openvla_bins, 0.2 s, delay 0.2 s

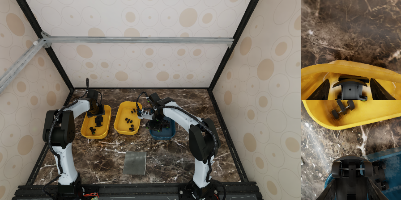R 14 155 879, -25 55 79, 29 -74 61, 49. L -368 94 1019, -11 31 94, 97 -18 17, 64. Camera 866, 2 -65 -76

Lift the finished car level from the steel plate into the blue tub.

143 106 148 128 121 119 122 128 128 128 128 128 128 174
